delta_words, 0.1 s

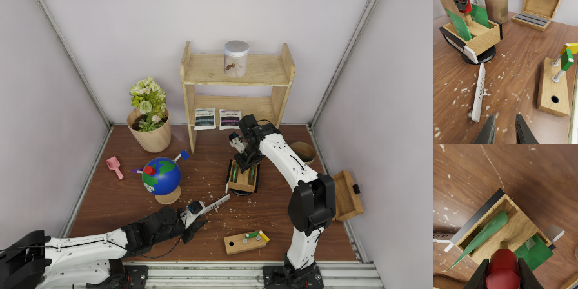R 112 729 497, -12 97 20, 83 -1 56, 30. L -51 768 289, 77 48 43, 49 0 -87, 25. Camera 883, 0 77 64, 100 0 0

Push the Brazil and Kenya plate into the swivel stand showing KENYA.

R left 3 down 1 away 5 ccw 7 tipleft 1 close 16 L left 9 down 2 near 26 cw 3 open 1
